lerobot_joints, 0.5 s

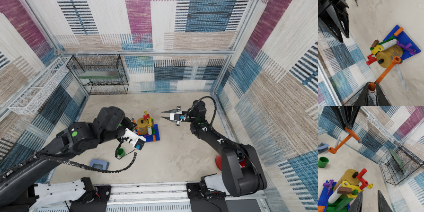R joints 9 84 46 34 -72 -42, 320 -87 261, 14 99 -3, 79 -10 60, 21. L joints -52 71 80 -53 -11 86, 239 52 295, 57 -44 -70, -48 51 -71, 10. Camera -45 -60 794, 62 -1 -78, -3 -100 -1
{"right_j1.pos": 9.2, "right_j2.pos": 84.3, "right_j3.pos": 46.0, "right_j4.pos": 33.6, "right_j5.pos": -72.1, "right_j6.pos": -42.5, "right_grip.pos": 23, "left_j1.pos": -52.2, "left_j2.pos": 71.3, "left_j3.pos": 80.1, "left_j4.pos": -52.7, "left_j5.pos": -10.9, "left_j6.pos": 86.5, "left_grip.pos": 11}

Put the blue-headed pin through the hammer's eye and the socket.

{"right_j1.pos": 0.4, "right_j2.pos": 90.0, "right_j3.pos": 59.2, "right_j4.pos": -0.2, "right_j5.pos": -78.0, "right_j6.pos": -40.7, "right_grip.pos": 24, "left_j1.pos": -47.9, "left_j2.pos": 70.2, "left_j3.pos": 78.4, "left_j4.pos": -45.3, "left_j5.pos": -10.4, "left_j6.pos": 64.5, "left_grip.pos": 0}
